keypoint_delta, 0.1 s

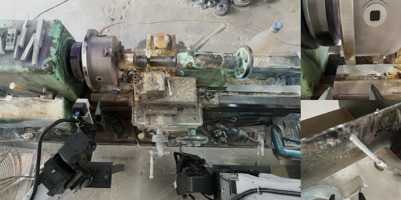R 101 756 23, -40 77 50, -87 -49 4, 22. L -202 610 184, 3 24 97, 100 2 -3, 39. Camera 1709, -1 95 31, 100 1 0

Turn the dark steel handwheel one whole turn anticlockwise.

R499497502503503500496498502 L499498498504495501495498500
